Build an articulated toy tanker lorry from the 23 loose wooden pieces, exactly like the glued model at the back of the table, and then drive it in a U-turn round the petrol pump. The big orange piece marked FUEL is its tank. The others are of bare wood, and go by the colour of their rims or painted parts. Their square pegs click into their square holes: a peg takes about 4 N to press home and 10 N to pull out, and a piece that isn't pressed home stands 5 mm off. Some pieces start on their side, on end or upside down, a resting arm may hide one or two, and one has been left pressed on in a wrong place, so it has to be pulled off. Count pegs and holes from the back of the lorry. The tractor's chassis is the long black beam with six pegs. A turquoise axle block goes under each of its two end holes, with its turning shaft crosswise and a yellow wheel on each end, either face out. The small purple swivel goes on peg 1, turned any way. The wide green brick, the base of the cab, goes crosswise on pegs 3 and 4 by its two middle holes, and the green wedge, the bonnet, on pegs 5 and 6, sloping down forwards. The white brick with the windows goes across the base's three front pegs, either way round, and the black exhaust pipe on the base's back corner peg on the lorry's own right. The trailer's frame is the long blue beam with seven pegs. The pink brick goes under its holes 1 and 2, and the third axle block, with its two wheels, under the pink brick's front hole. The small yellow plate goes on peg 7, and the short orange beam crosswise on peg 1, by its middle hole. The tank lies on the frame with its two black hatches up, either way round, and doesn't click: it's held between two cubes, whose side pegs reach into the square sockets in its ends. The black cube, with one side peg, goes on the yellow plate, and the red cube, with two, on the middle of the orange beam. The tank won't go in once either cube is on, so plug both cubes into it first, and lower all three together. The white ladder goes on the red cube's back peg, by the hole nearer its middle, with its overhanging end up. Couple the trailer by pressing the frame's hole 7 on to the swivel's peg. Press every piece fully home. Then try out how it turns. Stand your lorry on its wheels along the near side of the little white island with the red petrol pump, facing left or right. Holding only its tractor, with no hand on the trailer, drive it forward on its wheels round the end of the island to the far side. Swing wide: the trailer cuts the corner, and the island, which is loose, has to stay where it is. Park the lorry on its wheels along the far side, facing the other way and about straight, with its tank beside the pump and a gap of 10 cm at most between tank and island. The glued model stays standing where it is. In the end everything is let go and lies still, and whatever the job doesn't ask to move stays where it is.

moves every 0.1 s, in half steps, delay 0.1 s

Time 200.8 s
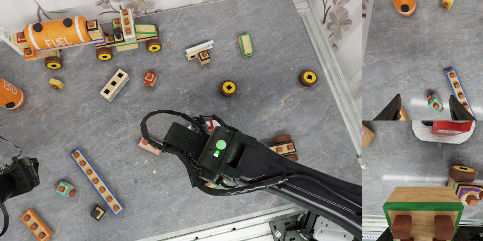C574 R521664267502600499596498528063 L407655269484587547595500532065

R565466522505502505490
R571474521
R589478523503502503490
R568476519
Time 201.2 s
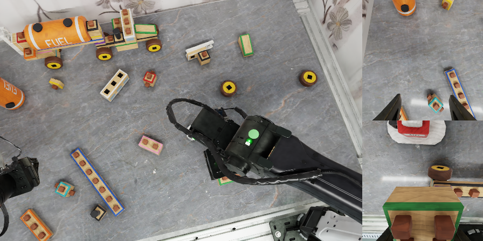C574 R532661271502600499597499525063 L407655269484587547595500532065

R566478518
R568484519503498503490
R578490519
R577492521505500503490
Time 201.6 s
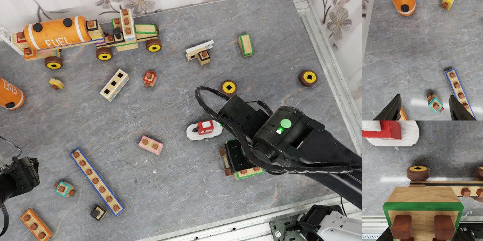C574 R543661274501600499598499521063 L407655269484587547595500532065

R568496517505496503490
R558500515505496503490
R534496513507494504490
R522502513507494504490
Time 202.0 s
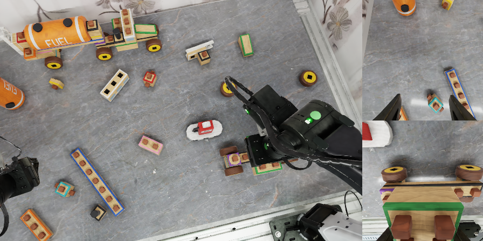C574 R554663276502600497598498519063 L407655269484587547595500532065

R514504513509496504490
R514508513509498504490
R513506515509498504490
R511500517511500506490
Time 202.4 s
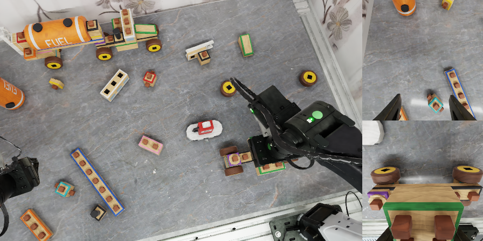C574 R556666276503600496598498520063 L407655269484587547595500532065

R507500514511498506490
R503500513509498506490
R502502511509498504490
R499502512509500504490
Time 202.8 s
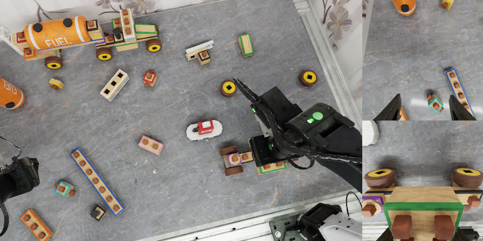C574 R557668276502600497598499521063 L407655269484587547595500532065

R500498510507500504490
R502492511507500504490
R502490511507500504490
R502490511507500504490
